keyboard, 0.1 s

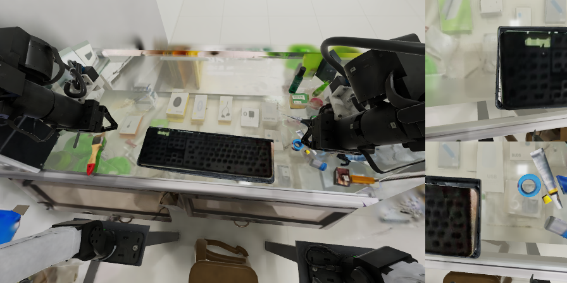R 216 369 186, -10 94 33, 99 14 -8, 44. L -294 371 245, 16 95 28, 98 -13 -13, 44. Camera 550, -4 89 46, 100 5 0

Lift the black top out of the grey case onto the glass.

R> a12 f11 k1 j1 x12 L> d3 f11 s1 k1 l1 x11
